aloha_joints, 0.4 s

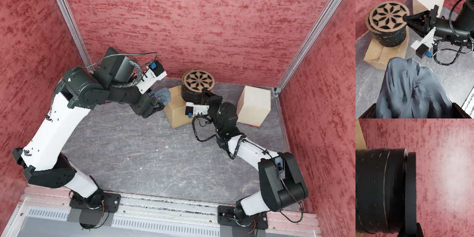R joints 25 86 45 41 1 -90, 424 -105 265, 91 42 1, -1 -1 100, 9. L joints -40 87 124 -81 8 6, 245 69 406, 47 -55 -69, -76 -65 0, 74. Camera -159 -31 904, 56 3 -83, 10 -99 3
[-0.695, 1.514, 2.165, -1.417, 0.131, 0.111, 0.77, 0.444, 1.505, 0.793, 0.721, 0.012, -1.565, 0.10]

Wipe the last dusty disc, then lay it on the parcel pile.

[-0.699, 1.509, 2.162, -1.414, 0.128, 0.107, 0.34, 0.444, 1.504, 0.793, 0.718, 0.012, -1.572, 0.00]
